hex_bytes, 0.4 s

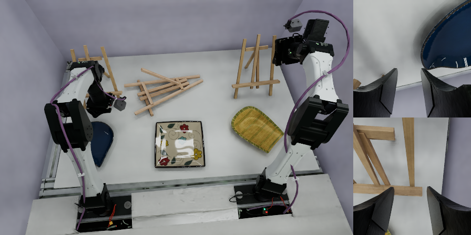R 432 673 635, -6 67 74, 99 -8 15, 50. L -366 821 461, -1 98 -17, -7 -17 -98, 37. Camera 884, -1 88 47, 100 1 0

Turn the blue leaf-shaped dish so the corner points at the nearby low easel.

8008008008008008007828067FE7FE80D81C7E99FA
